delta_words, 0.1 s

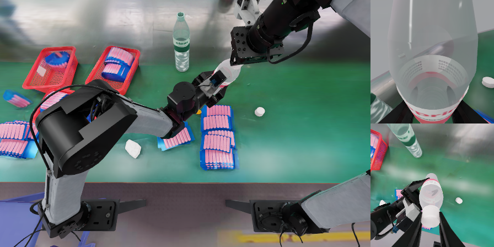R 136 303 312, -14 93 33, 98 7 19, 30. L 116 424 356, 71 0 70, 66 34 -67, 56. Camera 553, -1 91 41, 100 1 0

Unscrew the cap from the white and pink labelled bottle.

R up 5 near 2 tipaway 5 ccw 28 tipright 11 close 30 L left 1 up 1 away 1 tipaway 0 close 40
